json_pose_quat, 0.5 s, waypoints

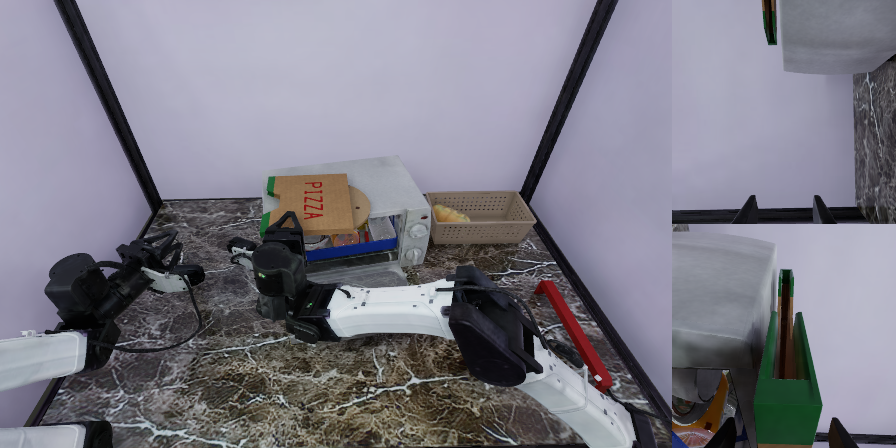R 364 107 219, 100 -7 1, -1 1 100, 51. L 351 339 202, 91 -40 0, 0 0 -100, 32. Camera -159 22 684, 75 0 -66, -2 -100 -2
{"right": {"position": [0.364, 0.107, 0.219], "rotation": [0.521, 0.511, 0.484, 0.483], "gripper": 0.051}, "left": {"position": [0.351, 0.339, 0.202], "rotation": [0.384, -0.388, 0.593, -0.593], "gripper": 0.032}}

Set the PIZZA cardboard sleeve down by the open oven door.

{"right": {"position": [0.366, 0.111, 0.221], "rotation": [0.516, 0.512, 0.483, 0.488], "gripper": 0.000}, "left": {"rotation": [0.384, -0.387, 0.593, -0.593]}}
